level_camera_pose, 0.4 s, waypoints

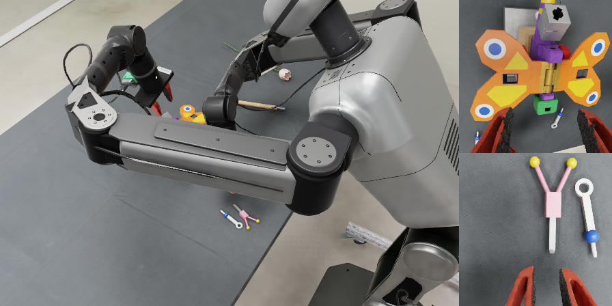R 11 924 719, 16 94 -31, -78 -8 -63, 17. L -165 755 851, 21 95 22, 48 -30 82, 41. Camera 983, 0 74 67, 100 0 0
R503731430516594469422492437017 L459689463521595522548470582041

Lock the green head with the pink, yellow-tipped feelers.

R505742422504596473422486439017 L459689463521595522548470582042
